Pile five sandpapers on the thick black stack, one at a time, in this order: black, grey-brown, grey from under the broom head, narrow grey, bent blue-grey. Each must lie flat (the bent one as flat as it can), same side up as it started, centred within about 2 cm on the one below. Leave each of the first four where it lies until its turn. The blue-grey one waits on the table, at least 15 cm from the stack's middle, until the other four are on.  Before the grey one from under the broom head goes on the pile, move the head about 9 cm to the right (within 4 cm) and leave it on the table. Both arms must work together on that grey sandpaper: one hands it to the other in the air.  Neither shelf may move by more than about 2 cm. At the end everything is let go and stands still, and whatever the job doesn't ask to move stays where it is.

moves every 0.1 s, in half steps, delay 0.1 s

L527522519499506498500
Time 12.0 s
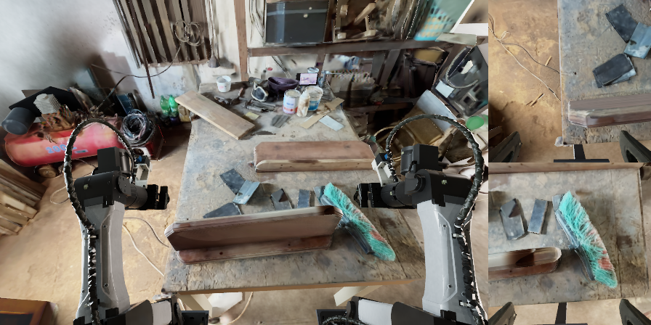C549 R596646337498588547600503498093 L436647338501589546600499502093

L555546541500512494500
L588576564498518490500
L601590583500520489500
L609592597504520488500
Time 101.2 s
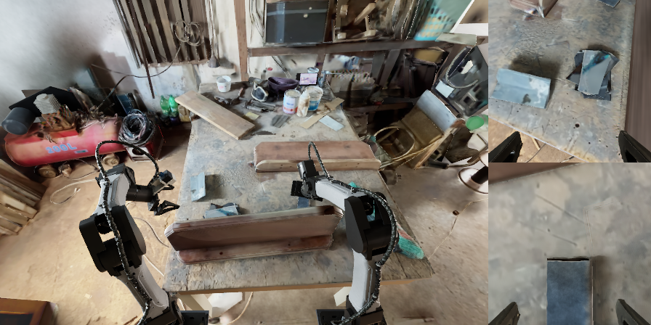C549 R569713388512588547597500475083 L438683364569566530541499409092

R510524513
R509514512
R508510510
R506508509
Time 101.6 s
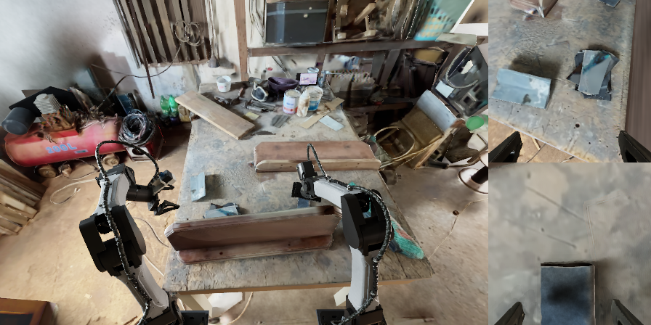C549 R570718389513589544597499474079 L438683364569566530541499409092

R504510509
R505516507
R503522503
R505524502
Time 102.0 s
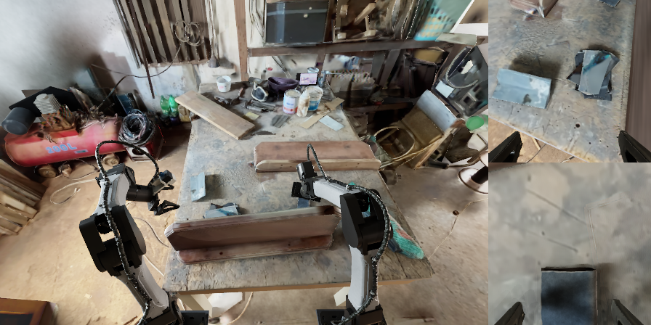C549 R569718390512588545597500474079 L438683364569566530541500409092

R506520498
R507516495
R506514493
R506512493
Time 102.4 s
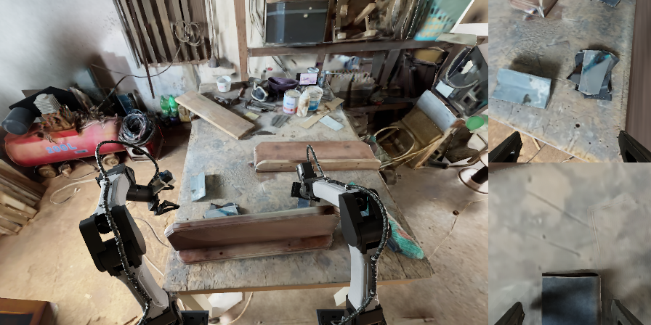C549 R569720391512588546597500474079 L438684364569566530541499409092

R506512493
R508514493
R506512493
R505512491
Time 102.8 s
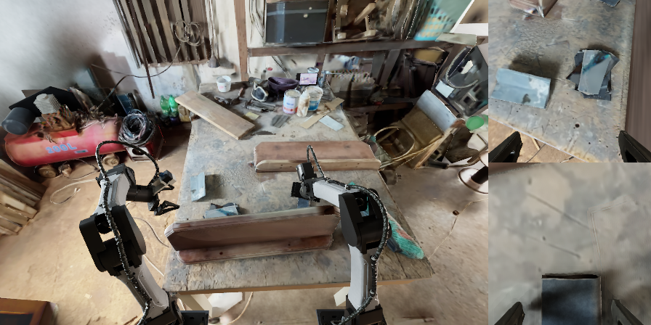C549 R569720391512587547597501474079 L438684364569566530541499409092

R504512488
R504512488
R503512486494500500500
R503512486494500500500
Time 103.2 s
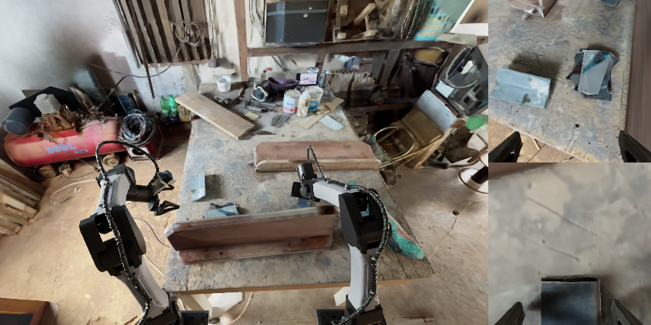C549 R570720392512587548597501474079 L438684364569566530541499409092

R503512486494500500500
R503506486494500500484
R503502486494500500484
R500502485492500501463
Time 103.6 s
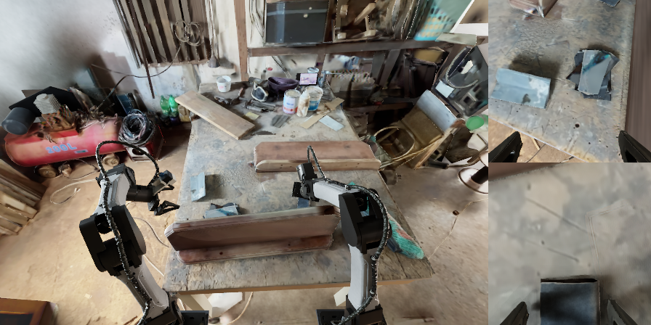C549 R570720392513586549596501474068 L438684364569566530541499409092

R500502485492500501471
R499502486492500501484
R499502487494500500484
R499502487494500500484
R497470493501500502490
R497440499508500503490
R496410501515500505490
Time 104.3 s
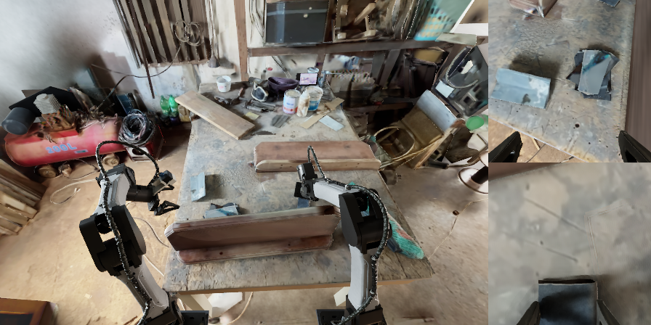C549 R570720392513587548596501473051 L438684364569566530541499409092

R495380509522500506490
R455386507522486506490
R418410498517472506490
R370440482510452503490
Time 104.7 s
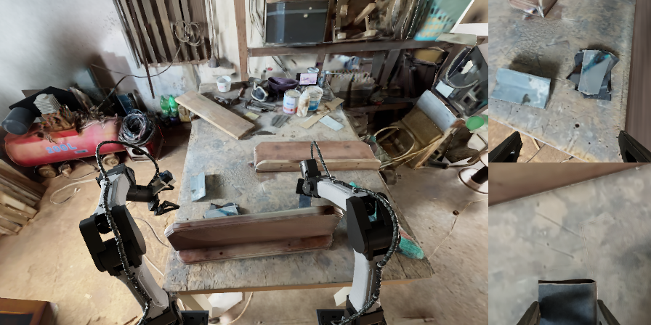C549 R570710391511584553597503475051 L438684364569566530541499409092

R330456468504436500490
R315456461503430501490
R317450462503428501490
R322446467505428502490
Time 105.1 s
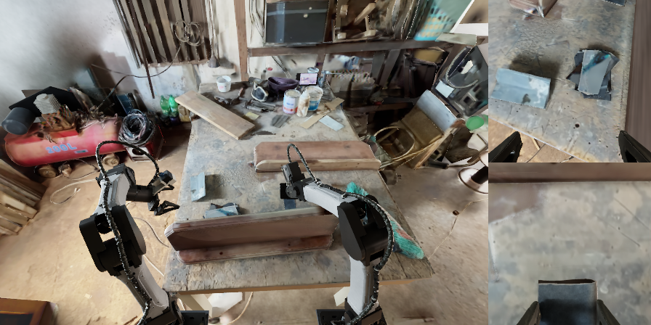C549 R546709385497585552600502504051 L438684364569566530541499409092

R320442474505428502490
R317454471503428501490
R317470462500428500490
R321478454497428499490
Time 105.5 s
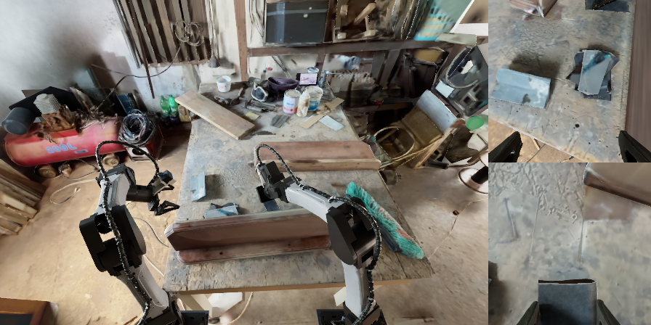C549 R520703380479584550592501538051 L438684364569566530541499409092

R321476450495426498490
R322472452497426499490
R328472450496428500490
R355478449495436498490
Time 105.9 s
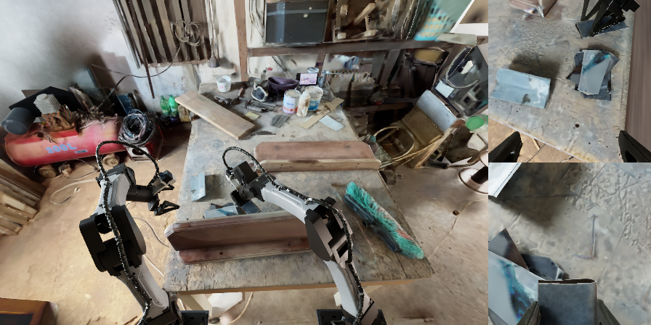C549 R492702375465585539573500568051 L438684364569566530541499409092

R378482453494444496490
R415506454492456497490
R439524455492466497490
R469524459492476497490
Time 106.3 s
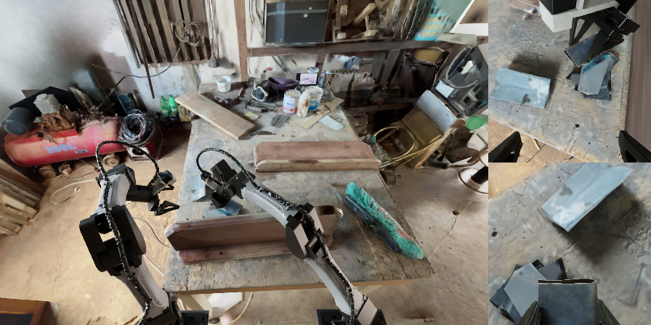C549 R474702372457586529554499584051 L438684364569566530541499409092

R478508470496484500490
R479486480500490504490
R477474485500492506490
R477474485500492506490
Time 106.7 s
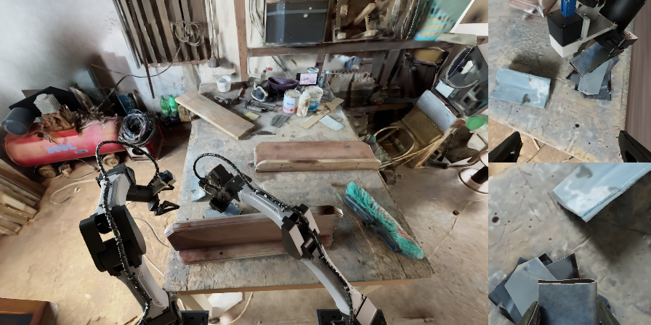C549 R473707369459588524550500587051 L438684364569566530541499409092

R477474485500492506490
R480480488500494506490
R487492490
R494496496
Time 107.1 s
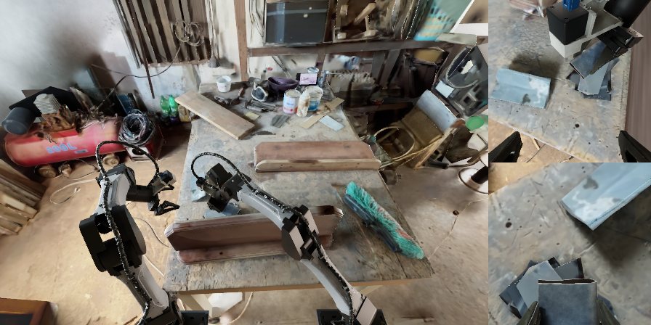C549 R471704368456587523547501588051 L438684364569566530541499409092

hold
R501496504
hold
R503504501
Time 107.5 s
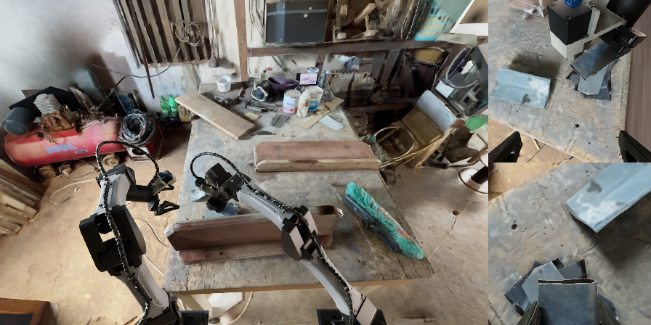C549 R470703367455587522547501588051 L438684364569566530541499409092

R503504501
R503504501
R503504501
R503504501
R503504501
R501504502
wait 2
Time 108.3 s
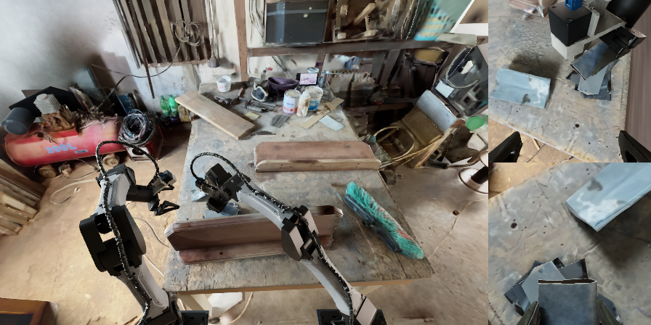C549 R470704367456587522547501588051 L438684364569566530541499409092

hold
R496512501
R494522500
R492534501
R491540499
R487540501
R485540500
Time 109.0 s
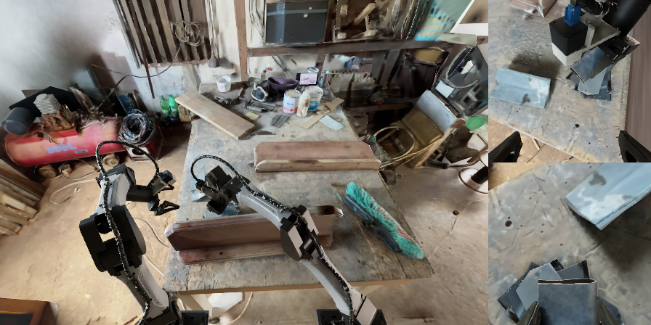C549 R470708367456587522547501588051 L438684364569566530541499409092

R487536499
R491532499
R494524500
R494516500
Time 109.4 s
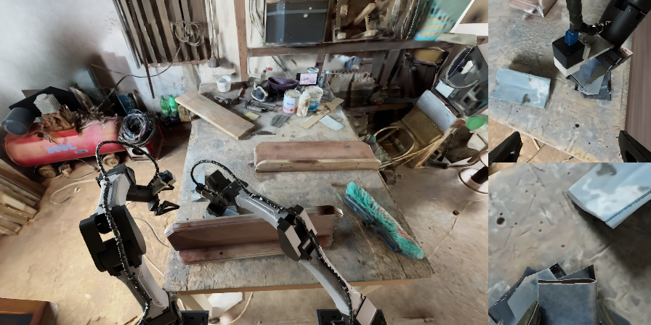C549 R469713367456587521546502589051 L438684364569566530541499409092

R494508502
R496508500
R496506500500502500522
R497506499500502500522
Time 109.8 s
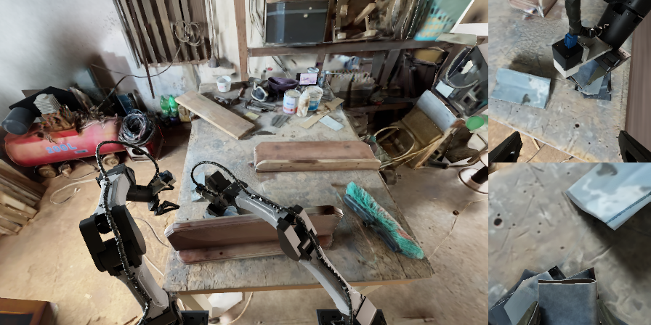C549 R469714367455587522546501589052 L438684364569566530541499409092

R497508499500502500517
R499508498
R499506498
hold
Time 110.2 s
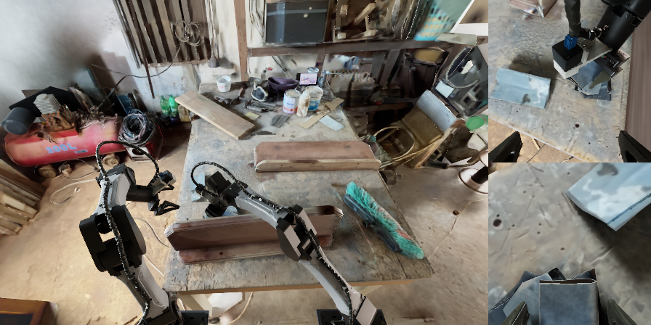C549 R469715367455587522546501589071 L438684364569566530541499409092

R500474500500500500522
R501448502500500500522
R501426502500500500512
R500414500
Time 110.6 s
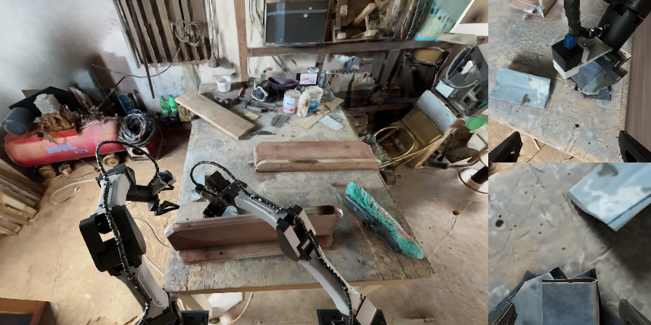C549 R468712368455586522547501588092 L438684364569566530541499409092

R540436514499508496500
R579466527495514493500
R628482546493524492500
R657450578499532498500
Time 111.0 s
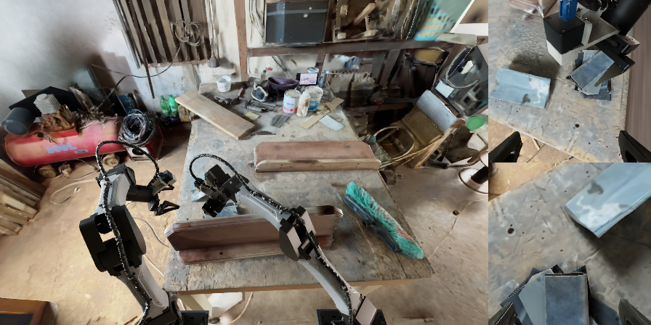C549 R471708368457588521549502587092 L438684364569566530541499409092

R660402607510536509500
R650380615518536514500
R644386604518534512500
R643408590512532508500
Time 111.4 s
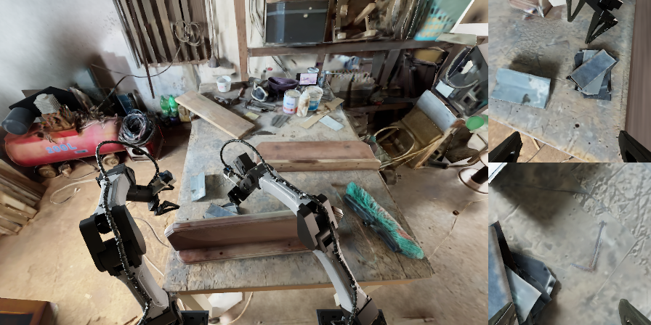C549 R498705383465589528565502576092 L438684364569566530541499409092

R634424578509528505500
R628432568506526504500
R583432541506516504500
R538434520508506503500
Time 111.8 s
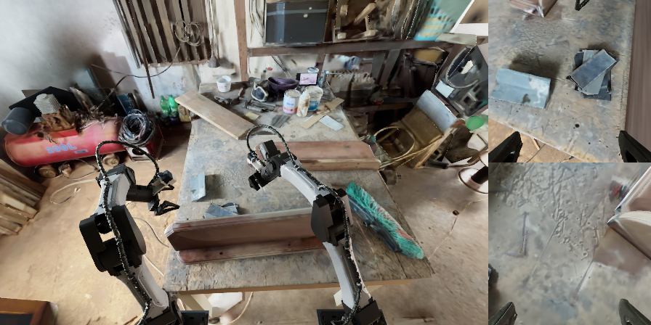C549 R520700397469589535578502563092 L438684364569566530541499409092

R509444501508500503500
R495450493505496502500
R497452493505498502500
R500452496505498502500
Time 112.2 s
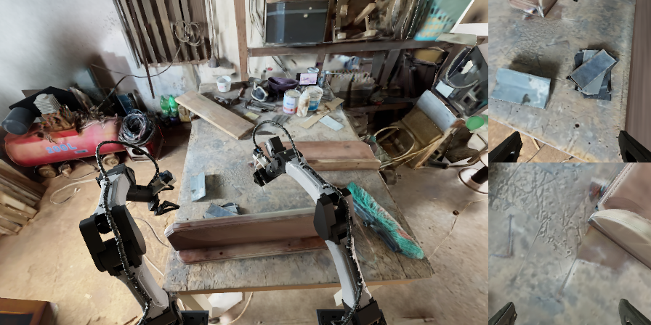C549 R523699399470588536579502561092 L438684364569566530541499409092

R501456497508498503500
R500458500508498503500
R501466502506498504500
R500486500
